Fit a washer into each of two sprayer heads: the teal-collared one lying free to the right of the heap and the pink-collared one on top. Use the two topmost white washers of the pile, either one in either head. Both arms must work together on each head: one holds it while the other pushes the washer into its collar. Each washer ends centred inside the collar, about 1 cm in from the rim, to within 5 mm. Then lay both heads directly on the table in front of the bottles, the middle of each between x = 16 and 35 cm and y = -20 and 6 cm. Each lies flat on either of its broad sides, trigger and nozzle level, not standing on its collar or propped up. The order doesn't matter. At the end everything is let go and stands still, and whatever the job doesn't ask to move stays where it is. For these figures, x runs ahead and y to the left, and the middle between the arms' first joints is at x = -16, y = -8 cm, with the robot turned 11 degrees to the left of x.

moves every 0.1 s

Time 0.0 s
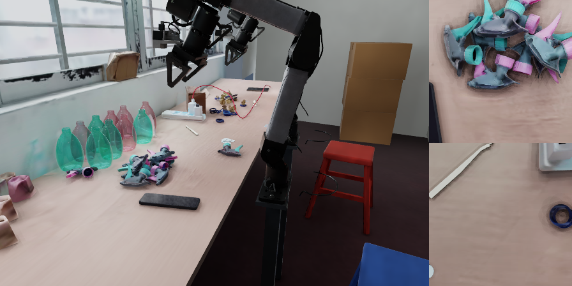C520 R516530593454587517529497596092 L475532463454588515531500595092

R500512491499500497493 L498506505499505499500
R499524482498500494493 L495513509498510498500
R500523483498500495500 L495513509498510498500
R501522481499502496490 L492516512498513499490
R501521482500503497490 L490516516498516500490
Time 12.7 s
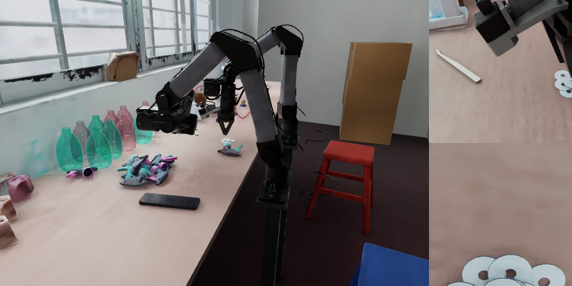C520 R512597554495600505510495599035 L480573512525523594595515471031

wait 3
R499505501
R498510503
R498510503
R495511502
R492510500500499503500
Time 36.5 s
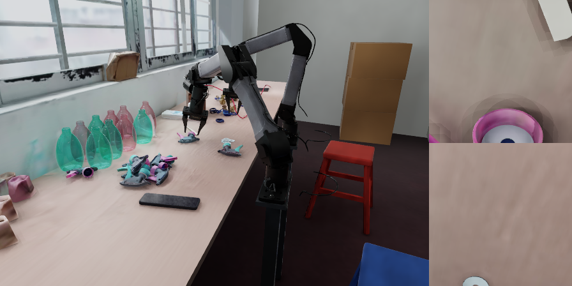C520 R522581577495600504600505494034 L478597554480598510598520501051

L532443473508501496500
L535451473509501495496
L535461476509501495500
L534467477510501495500
L533468481511501495500
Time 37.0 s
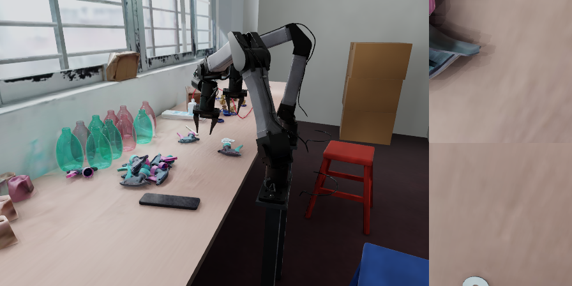C520 R522581577495600504600505494034 L491593539488599506599512500048

L531467483513500496500
L530466486514500497500
L530468486514500497495
L528469489514501497495
L524471492514501497500
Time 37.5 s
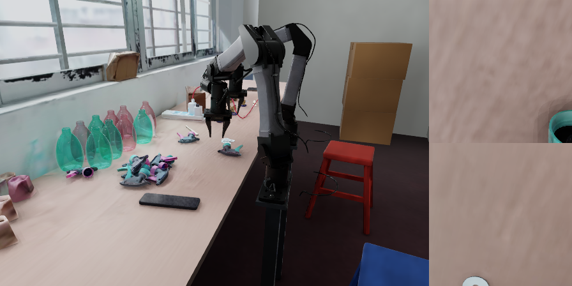C520 R522581577495600504600505494034 L504592525496600506600504501044

L520472496513500498500
L513473503513500499500
L512474505513501500500
L511474505513501500500
L511474504512501500500
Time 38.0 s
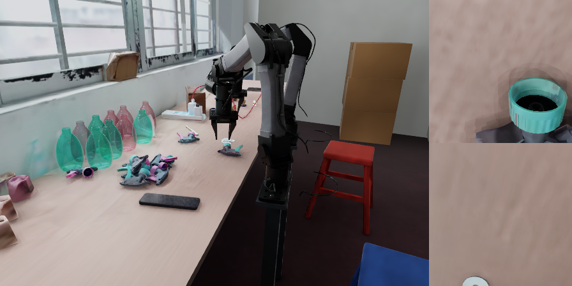C520 R522581577495600504600505494034 L509592521499600507600501502044

L510473505512501500500
L508474506512501500500
L509475505512501499500
L509475505512501499500
L508475506512501500500
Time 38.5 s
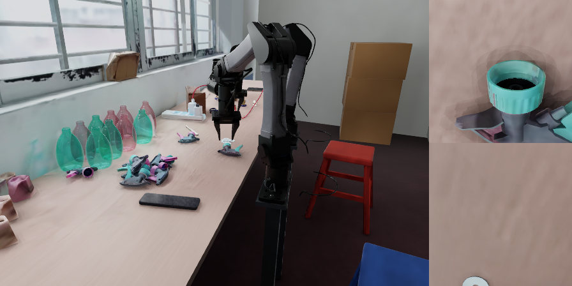C520 R522581577495600504600505494034 L512592518500600508600499502044

L506475508511501500500
L504475510511501501500
L503476511511501501500
L503476511511501501500
L502476511511501501500
L503476511511501501500
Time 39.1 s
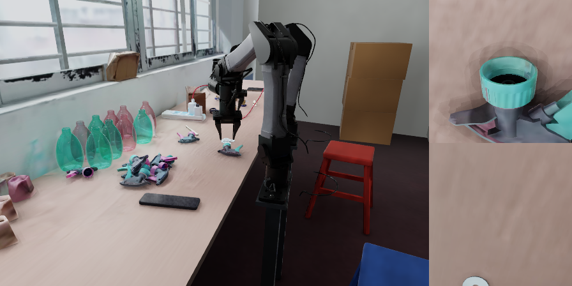C520 R522581577495600504600505494034 L513591518501599510600499502044

L502478510510501501500
L501483508508501501500
L500490506505500501500
L499495504
L498497503
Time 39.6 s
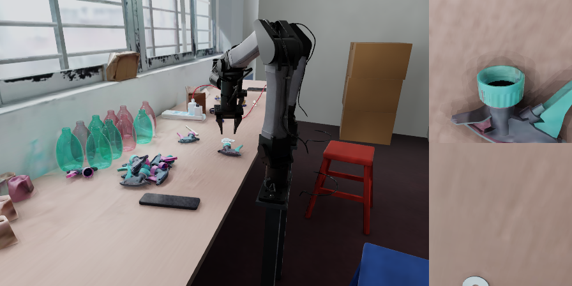C520 R522581577495600504600505494034 L514586519501599517600499502044

L498498503
L498498502
L498498502
L498498502
L499498501
L499498501
L499499501
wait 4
L500512504
L500523509501499500500
L500534510
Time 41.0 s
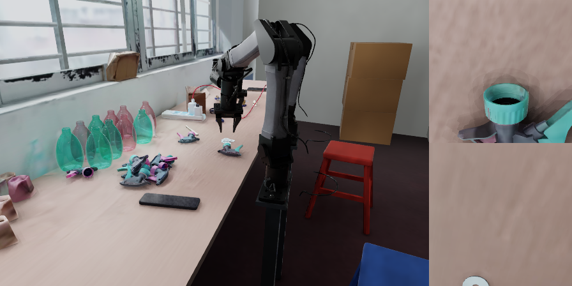C520 R522581577495600504600505494034 L513586523498598522600501502044

L501543506498498499500
L502543501496498498500
L502539500496499498500
L501533499496499498500
L501532498496499498500
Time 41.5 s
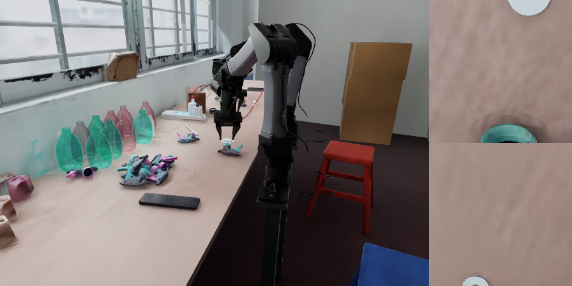C520 R522581577495600504600505494034 L513595526498597523600501503044

L502529494495499498500
L504527493495500498500
L504527492495500498500
L504527491494500498500
L504528490494500497500
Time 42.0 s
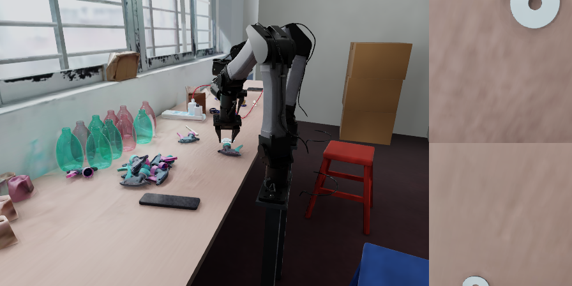C520 R522581577495600504600505494034 L512598528498597524600502503044

L504528491494500497500
L504528490494500498500
L505526490494500498500
L505523489493500497500
L504521489493499497500
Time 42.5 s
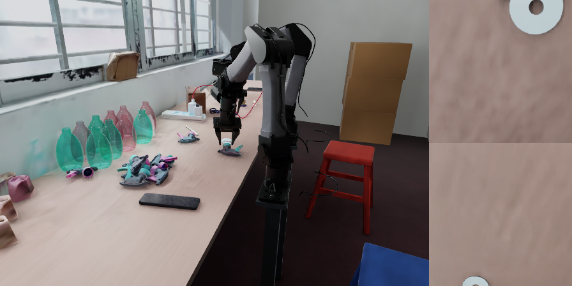C520 R522581577495600504600505494034 L513600528498597524600502503044

L504520488493499497500
L504518489494499498500
L504518489494500498500
L503516489495500498500
L502512491496500499500
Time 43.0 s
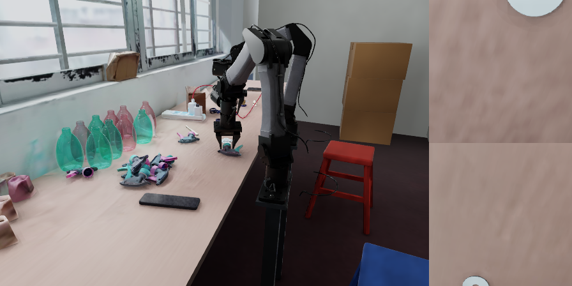C520 R522581577495600504600505494034 L514604526500598520600500504044

L501505495
hold
hold
hold
hold
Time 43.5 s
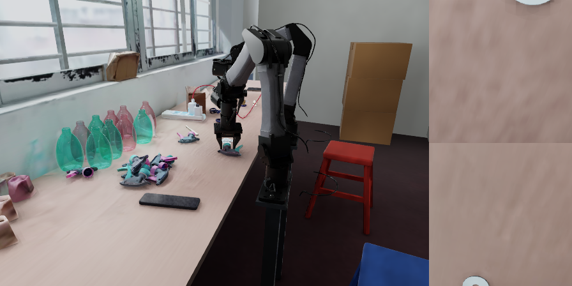C520 R522581577495600504600505494034 L514605526500598519600499504044

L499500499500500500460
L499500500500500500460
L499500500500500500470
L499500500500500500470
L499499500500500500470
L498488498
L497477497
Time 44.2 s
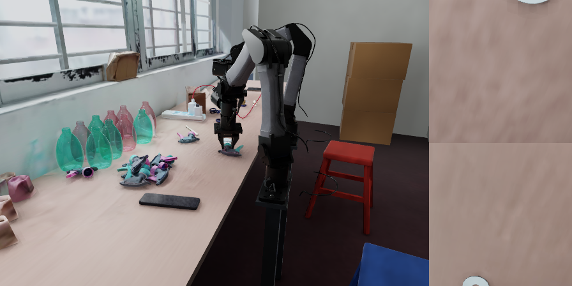C520 R522581577495600504600505494034 L514605525500598519600499504032

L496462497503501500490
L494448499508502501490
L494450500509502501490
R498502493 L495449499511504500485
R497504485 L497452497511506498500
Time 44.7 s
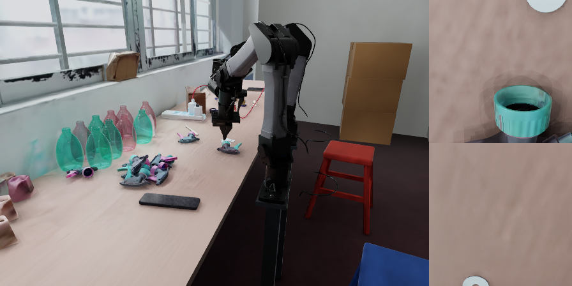C520 R522581576495600504600505495034 L510593525497597526600502504000

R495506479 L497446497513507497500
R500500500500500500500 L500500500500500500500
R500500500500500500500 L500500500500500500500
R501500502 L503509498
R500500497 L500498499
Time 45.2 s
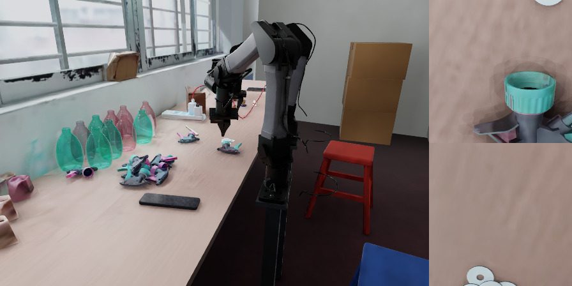C520 R521581574494600503600506495034 L509590523498596528600501503000

R500500498 L499495500
L499495500
R500500498 L499495500
L503498505499500500540
L506501509498500500540
L508505513496499499526
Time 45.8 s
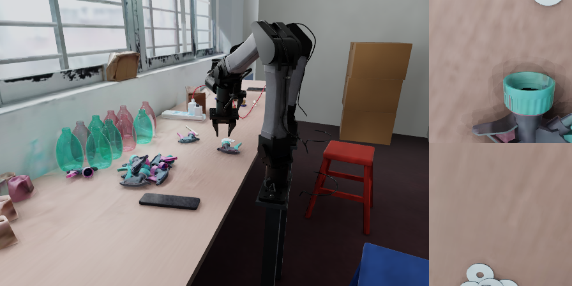C520 R521581573494600503600506496034 L510590524498596527600501503040

L510507517494499499500
L508510516494498499500
L506511513494497499500
L503515510496497499500
L501516509
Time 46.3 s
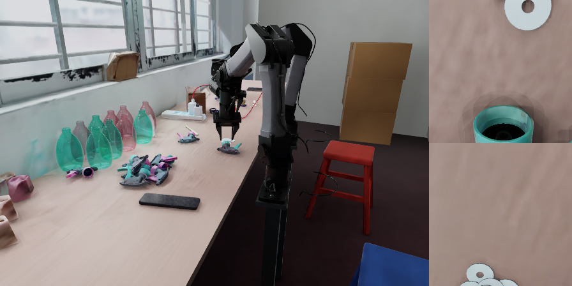C520 R521581573494600503600506496034 L513596528501598520600499504040

L500515508
L499510509
L500510508
L501511506
L501513504
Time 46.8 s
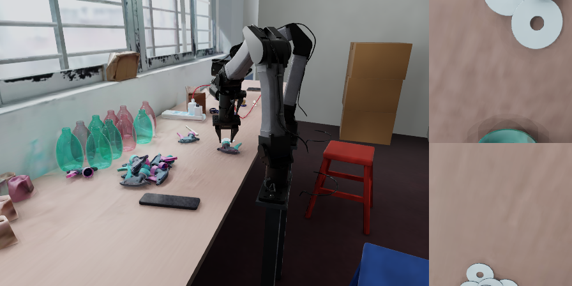C520 R521581573494600503600506496034 L512599531500598521600499505040

L502514503
L502515502
L502514503
L502511502
L502508502
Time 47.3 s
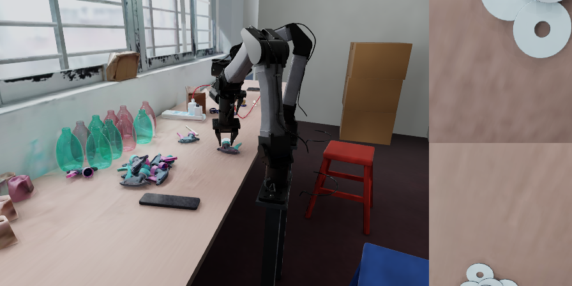C520 R521581573494600503600506496034 L512602531500598521600499505040

L502506501
L502506501
L503506500
L502505500
L502503499
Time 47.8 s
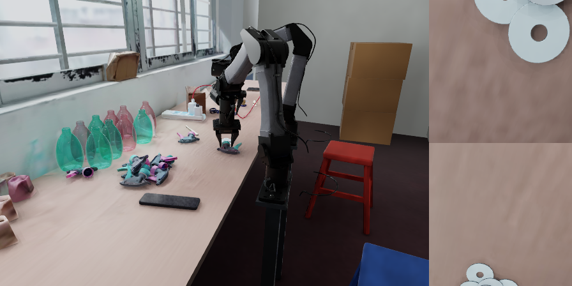C520 R521581573494600503600506496034 L513603531500598520600499505040

L500501500
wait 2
L501503500499501500500
L501506499
L501506499
L501504499
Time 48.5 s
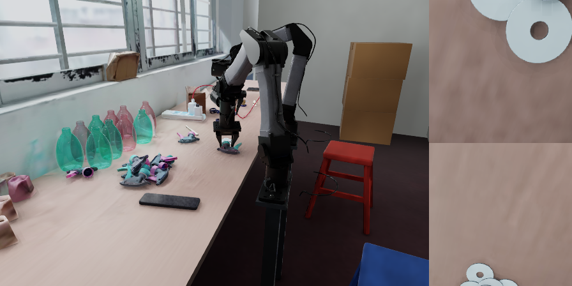C520 R521581573494600503600506496034 L513605531500598519600499505040

L500501500
hold
L500500501500501501460
L500500500500501500460
L500500500500501500470
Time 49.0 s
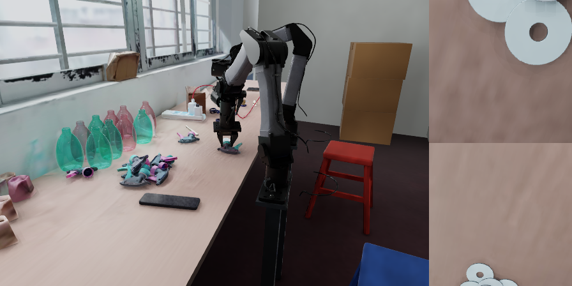C520 R521581573494600503600506496034 L513605531500598519600499504032

L500500500500501500470
L500500500500500500470
L498488498
L498477497
L496463496503501500490
L493448497508502500490
L493448499509503501490
L492444499512503500490
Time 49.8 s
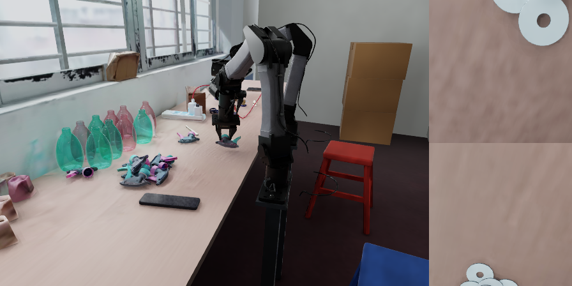C520 R520581573494600503600506496034 L511597530498597523600501504032

L495444499513505499490
L495441496514506498490
L498450499512505498490
L493453496516507498490
L489457492520509498490
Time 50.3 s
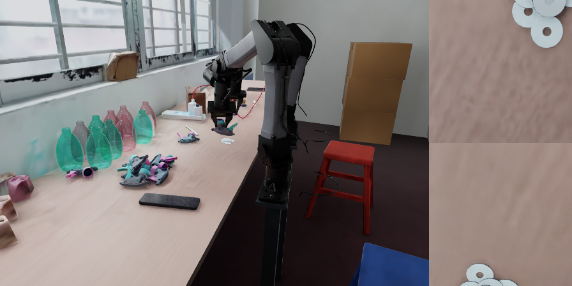C520 R521581573494600503600506496034 L507584529498594534600502501032

L486461489524511498490
L487467489527512499490
L490475494529515499490
L488478498532516500490
R498504488 L484477499534516502490
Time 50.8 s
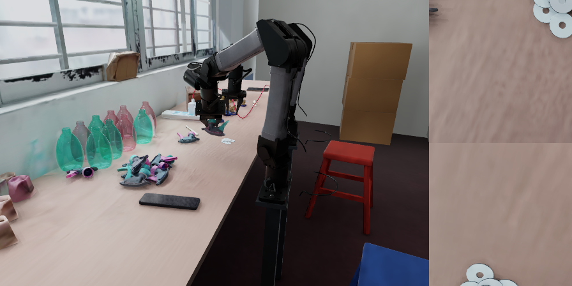C520 R521581574494600503600506496034 L499580521505584554600497495032

R496508476 L483474500535516504490
R494513465500502500500 L483473500536516505490
R493517463500506500500 L483474500536516505490
R492519465500508500500 L484479498534516504490
R491518470500509501500 L487483498531515503490
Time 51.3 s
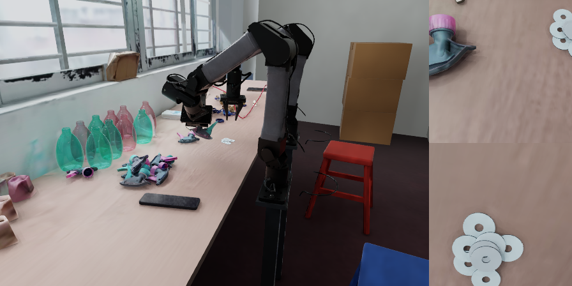C520 R519585559496600504600504503034 L488578516511560579599502484032

R492515477500509501500 L492482500527514503490
R493515483500509501500 L493479500526512503490
R494515486500508501500 L492477500525511504490
R495515488500507501500 L489475499523509504490
R496514490499506501500 L490475499521508503490
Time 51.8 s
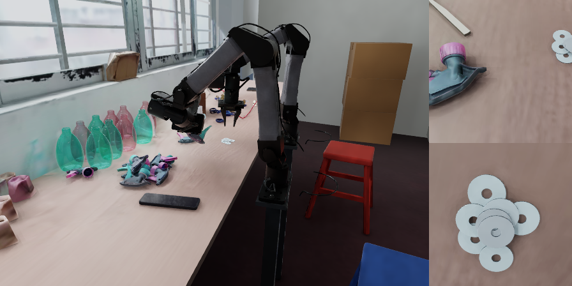C520 R517588551496600504600504499034 L483579514518543588597509476032

R497512494499505501500 L496476500517506501490
R498509497500505501500 L499478499516505499490
R499507498500504501500 L499479497515505498490
R500507499500504500500 L496480496515504497490
R501507500500504500500 L495481495515504497490
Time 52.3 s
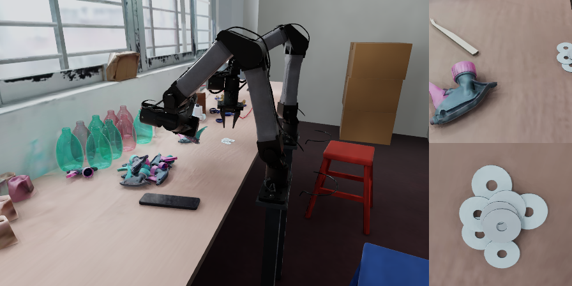C520 R516590550495600504600506498034 L480578513522533592595515472032

R501507501500504500500 L499481497513503496490
R501505501500503500500 L501480499511502496490
R499503500 L503480499509501496490
L502480500508500496490
L501481500507500495490
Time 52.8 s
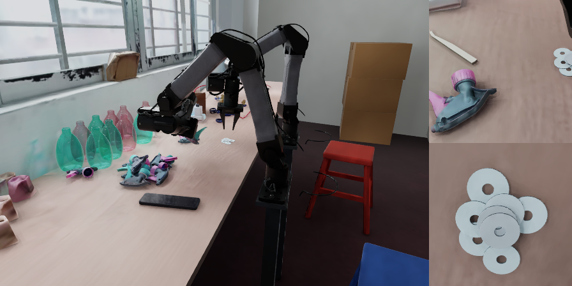C520 R516591550495600504600506495034 L480578512525530592594517469032

L501482500507499495490
L501484500506499495490
L502490499504499495490
L502493500502500497490
L501495500
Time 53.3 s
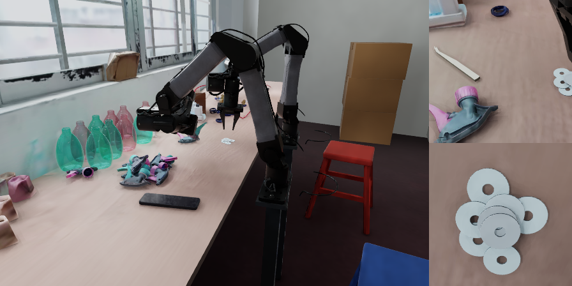C520 R516591550494600504600506494034 L480573512525523594595515471032

L500498500
hold
hold
hold
hold
R501506504499501499500
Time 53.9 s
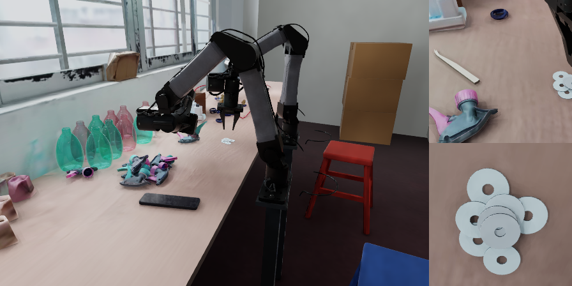C520 R516591550494600504600506494034 L480573512526523594594515471032

R501510507
R500513509
R497510507498501501500
R495508505
R495507503
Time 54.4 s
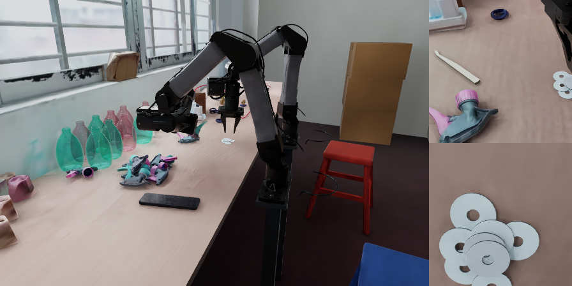C520 R517595552496600505600504492034 L480573512525523594594515471032

R495508503
R496506502
R496506501
R496506500
R496507500
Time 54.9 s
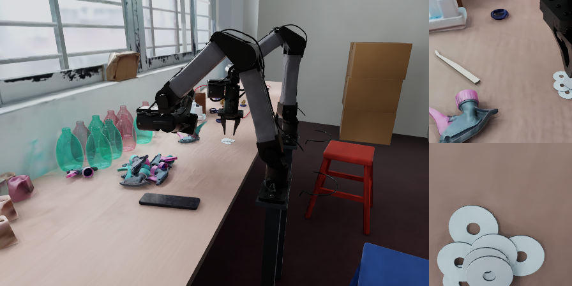C520 R517598553496600504600505492034 L480573512525523594594515471032

R496505500
R496502500
R496500500
R497500500
R498500500
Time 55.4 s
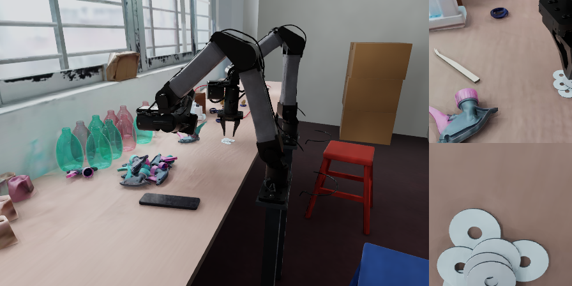C520 R516599553495600504600505492034 L480573512525523594594515471032

R498500500
hold
hold
hold
hold
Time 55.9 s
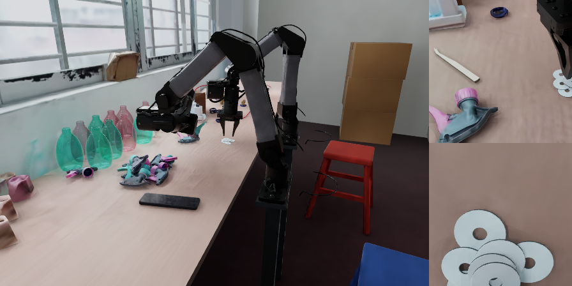C520 R516599553495600503600505493034 L480573512525523594594515471032

hold
hold
hold
R500504501
R499508501
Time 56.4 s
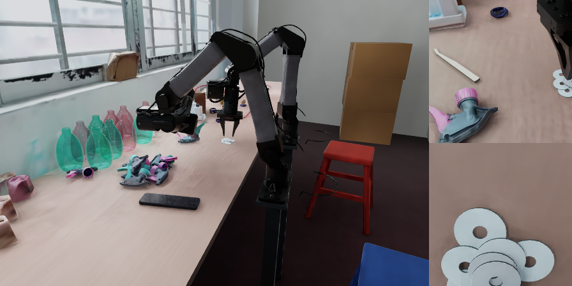C520 R516600553495600503600505493034 L480573512525523594594515471032

R500508501
R499508500
R498507500
R497509500
R498507500
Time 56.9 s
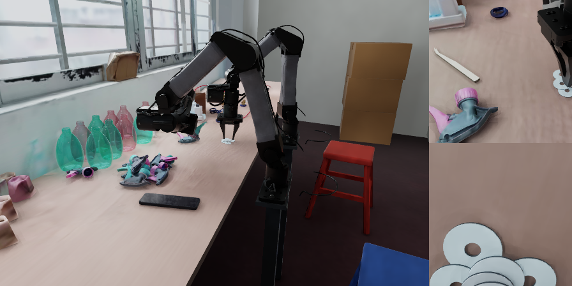C520 R516603553496600503600505493034 L480573512525523594594515471032

R498506500
R498506500
R498505501
R499504501
hold
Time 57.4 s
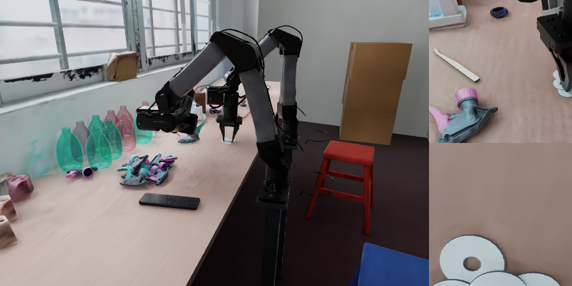C520 R516605553495600503600505493034 L480573512525523594594515471032

hold
hold
hold
R501500500500501499495
R500500500500501499495
R500500500500501500495
